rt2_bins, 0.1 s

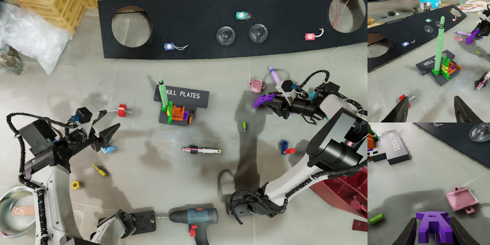R 373 -368 78, 58 65 -50, 74 -67 -1, 43. L 323 211 224, 58 -74 -34, -79 -62 0, 59. Camera 87 17 829, 30 -5 -95, -15 -99 0

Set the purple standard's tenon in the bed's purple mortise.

0 128 128 128 128 128 128 255 128 128 128 128 128 128 94
